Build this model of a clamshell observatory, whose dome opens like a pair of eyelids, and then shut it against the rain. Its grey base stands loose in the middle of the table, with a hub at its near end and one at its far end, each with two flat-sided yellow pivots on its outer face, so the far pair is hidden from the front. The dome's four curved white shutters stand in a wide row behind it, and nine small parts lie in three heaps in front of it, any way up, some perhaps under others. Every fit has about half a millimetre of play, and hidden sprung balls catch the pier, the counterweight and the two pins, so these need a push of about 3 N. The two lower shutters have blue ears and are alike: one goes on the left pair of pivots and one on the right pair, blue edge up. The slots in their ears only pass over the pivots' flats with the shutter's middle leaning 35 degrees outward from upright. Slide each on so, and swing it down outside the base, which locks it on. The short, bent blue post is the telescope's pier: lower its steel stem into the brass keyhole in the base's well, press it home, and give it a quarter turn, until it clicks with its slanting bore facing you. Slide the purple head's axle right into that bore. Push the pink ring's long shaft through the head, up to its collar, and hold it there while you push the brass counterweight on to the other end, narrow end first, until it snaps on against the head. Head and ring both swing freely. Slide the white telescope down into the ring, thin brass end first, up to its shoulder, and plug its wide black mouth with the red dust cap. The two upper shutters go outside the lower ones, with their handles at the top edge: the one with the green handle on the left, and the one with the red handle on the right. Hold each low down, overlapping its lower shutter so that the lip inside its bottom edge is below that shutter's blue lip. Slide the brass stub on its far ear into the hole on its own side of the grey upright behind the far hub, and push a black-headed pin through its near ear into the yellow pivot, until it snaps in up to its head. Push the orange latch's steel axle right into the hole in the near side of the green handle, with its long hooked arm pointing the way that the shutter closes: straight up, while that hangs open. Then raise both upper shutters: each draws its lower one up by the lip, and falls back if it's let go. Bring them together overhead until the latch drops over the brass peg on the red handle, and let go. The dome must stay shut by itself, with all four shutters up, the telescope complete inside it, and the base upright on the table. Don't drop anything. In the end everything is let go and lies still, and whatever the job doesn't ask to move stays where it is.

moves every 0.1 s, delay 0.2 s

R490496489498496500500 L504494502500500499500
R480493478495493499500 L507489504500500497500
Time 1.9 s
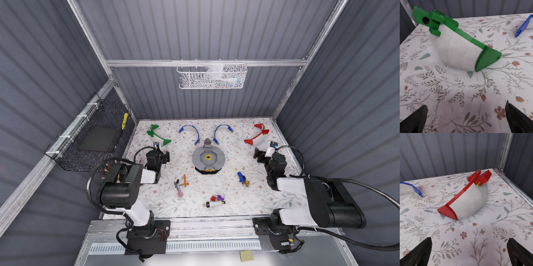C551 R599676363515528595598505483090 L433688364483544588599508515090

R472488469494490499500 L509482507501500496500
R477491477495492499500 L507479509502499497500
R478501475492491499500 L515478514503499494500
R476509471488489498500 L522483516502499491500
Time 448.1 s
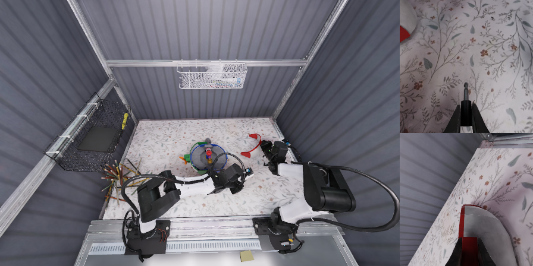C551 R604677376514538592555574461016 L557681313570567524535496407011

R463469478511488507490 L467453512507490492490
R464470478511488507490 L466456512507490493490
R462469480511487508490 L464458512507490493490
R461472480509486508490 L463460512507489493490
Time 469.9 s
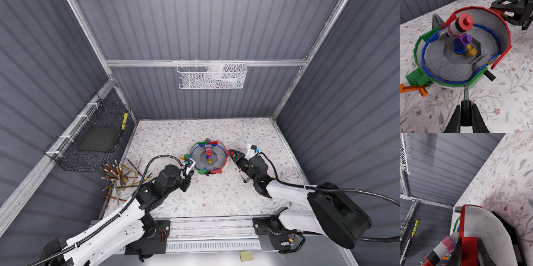C551 R543665352454520587543590502016 L490661317555555563576499435011

R502502498
R502502498
R502501499
R501501499
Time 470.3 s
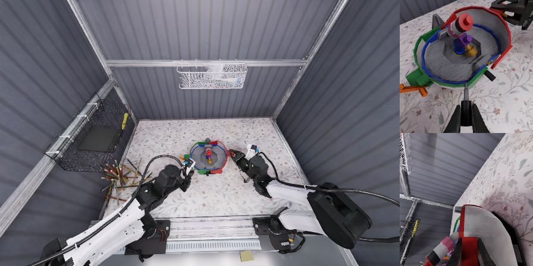C551 R543665352454520587543590502016 L490661317555555563576499435011

hold
R501501500
hold
R501500501
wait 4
R503502501499502499490
R505504502499503498490
R505505502498503498490
R505506501498503498490
R506507501498503497490
R506508501498503497490
R507509501497503497490
R508510501497504497490
R508511501497504497490
R508511501497504496490
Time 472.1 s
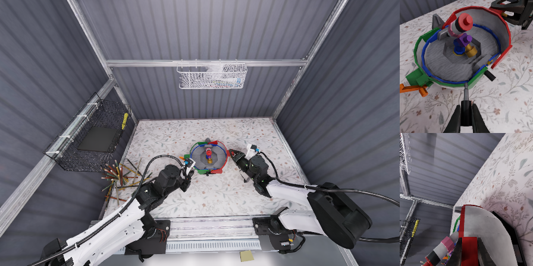C551 R543665352454520586543590502016 L490661317555555563576499435011

R507508501498504497490
R505504502499503498490
R502501501500501499490
R499499500500500500490
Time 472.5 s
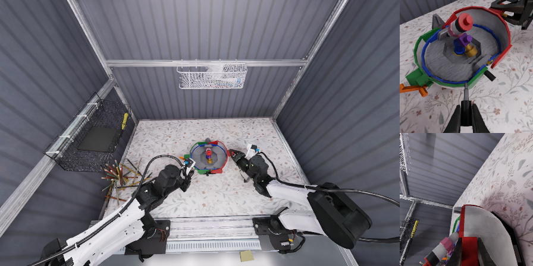C551 R544665353455521587543590501016 L490661317555555563576499435011

hold
hold
hold
hold
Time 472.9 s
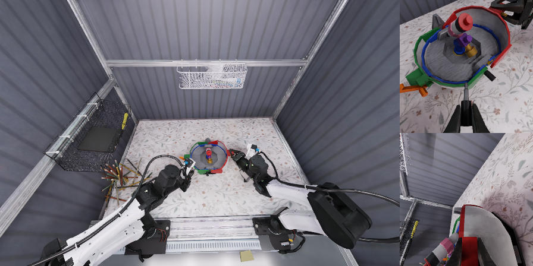C551 R544665353455521587544590501016 L490661317555555563576499435011

L507497498495495500490
R501499502 L514494496489490501490
R501499502 L519493495486484501490
R501499503 L515499496484478503490
R500499503 L509510495485474505490
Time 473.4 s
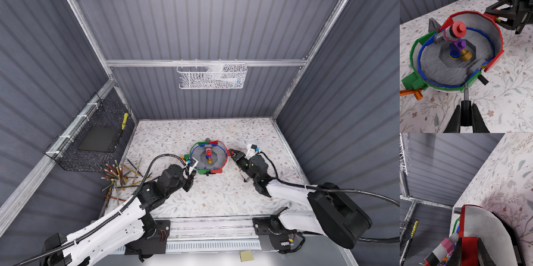C551 R544665353455521587544590501016 L495657316555556562577496436011

R501499503 L506512495488471505490
R501499502 L505514496492469504490
R501499501 L505516497496467504490
L504518499500467503490
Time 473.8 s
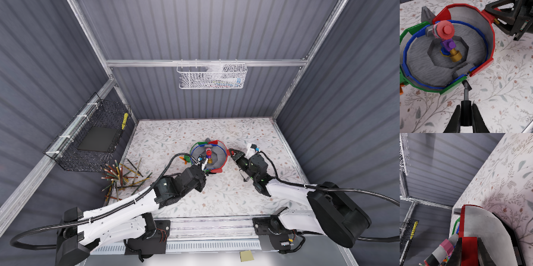C551 R543665353455521587544590501016 L505657314543566562586490450011

R500500500 L503519500504467502490
L501521501509468500490
L501521502512470499490
L495514504511477500490
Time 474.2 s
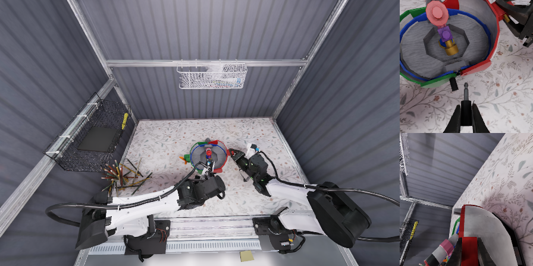C551 R543665353455521587544590501016 L513663312526568569596490473011

L494510507512480499490
L494508507512482498490
L496510506512484499490
L495510504510488500490
